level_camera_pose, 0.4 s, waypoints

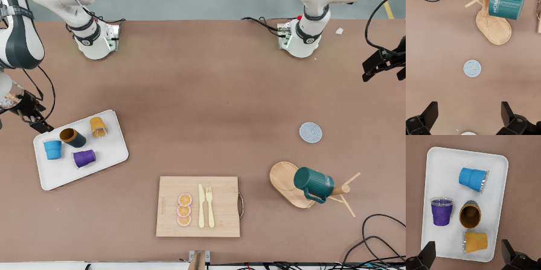R -565 795 351, 2 100 1, -52 0 85, 90. L 464 552 360, 0 100 0, -100 0 -3, 89. Camera 1042, -1 94 34, 100 1 0
R359699338502600501448500585090 L616638340500600500400500497089

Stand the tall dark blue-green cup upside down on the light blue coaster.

R359717337500600500476500597090
